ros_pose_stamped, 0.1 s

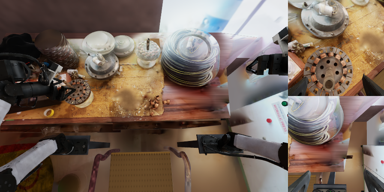R 272 -445 304, 46 1 -89, 0 -100 -1, 92. L 264 366 178, 49 -41 -77, -54 -84 10, 88. Camera 3 6 708, 36 -1 -93, -1 -100 0
right_pose: {position: {x: 0.2724, y: -0.4454, z: 0.3035}, orientation: {x: -0.972, y: 0.003, z: -0.236, w: 0.004}}
right_gripper: {position: 0.0918}
left_pose: {position: {x: 0.2639, y: 0.3656, z: 0.1784}, orientation: {x: 0.906, y: -0.249, z: 0.310, w: 0.142}}
left_gripper: {position: 0.0882}

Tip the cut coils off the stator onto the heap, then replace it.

right_pose: {position: {x: 0.2725, y: -0.4455, z: 0.3037}, orientation: {x: -0.972, y: 0.003, z: -0.237, w: 0.004}}
left_pose: {position: {x: 0.2506, y: 0.3833, z: 0.2457}, orientation: {x: 0.894, y: -0.264, z: 0.342, w: 0.124}}
left_gripper: {position: 0.0918}
